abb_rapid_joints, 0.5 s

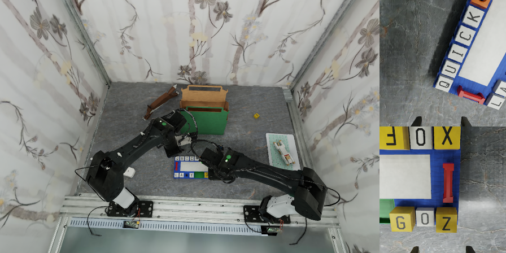R joints 61 84 59 -58 7 59, 147 -83 85, 15 3 -99, 2 -100 -3, 38. L joints -36 90 72 -63 7 31, 240 114 116, 4 -16 -99, -93 -37 2, 34. Camera -122 33 974, 50 2 -86, 4 -100 0
T_ROB_R: MoveAbsJ [60.7,83.8,58.5,-57.8,7.4,59.3], vmax, fine, tool0;
T_ROB_R: g_MoveTo 38.5;
T_ROB_L: MoveAbsJ [-36.3,90.0,72.3,-62.9,6.9,31.1], vmax, fine, tool0;
T_ROB_L: g_MoveTo 33.6;

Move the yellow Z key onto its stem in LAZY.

T_ROB_R: MoveAbsJ [59.8,87.6,55.5,-52.9,8.7,58.2], vmax, fine, tool0;
T_ROB_R: g_MoveTo 38.0;
T_ROB_L: g_MoveTo 33.8;
